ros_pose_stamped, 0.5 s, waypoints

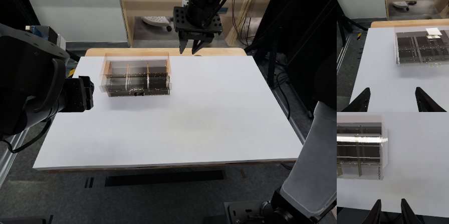R 381 -134 212, 21 10 -97, 3 -99 -10, 31. L 285 140 179, 81 1 -59, -2 -100 -4, 67. Camera 8 -51 460, 57 -6 -82, -6 -100 3
right_pose: {position: {x: 0.3815, y: -0.1343, z: 0.2121}, orientation: {x: -0.993, y: -0.009, z: -0.107, w: 0.050}}
right_gripper: {position: 0.0309}
left_pose: {position: {x: 0.2853, y: 0.1404, z: 0.1787}, orientation: {x: -0.890, y: 0.016, z: -0.455, w: 0.012}}
left_gripper: {position: 0.0667}

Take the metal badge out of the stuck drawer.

right_pose: {position: {x: 0.3881, y: -0.0892, z: 0.1669}, orientation: {x: -0.994, y: -0.004, z: -0.094, w: 0.051}}
right_gripper: {position: 0.0306}
left_pose: {position: {x: 0.3008, y: 0.0562, z: 0.1329}, orientation: {x: -0.833, y: -0.003, z: -0.553, w: 0.014}}
left_gripper: {position: 0.0578}
